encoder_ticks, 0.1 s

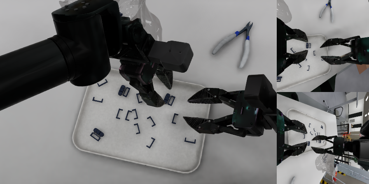R joints -42 -52 78 -90 -41 -4 28, 426 -58 63, 23 84 -50, 97 -26 0, 37. L joints -74 21 -98 -69 18 19 -57, 474 -2 39, -13 -35 -93, -93 36 -1, 36. Camera 152 -6 852, 37 8 -92, 3 -100 -7
1565,1451,2930,1024,1577,2001,2361,37,1208,2283,938,1257,2255,2259,1397,36

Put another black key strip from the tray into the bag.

1565,1450,2930,1022,1576,2001,2360,37,1210,2282,937,1259,2254,2258,1396,37
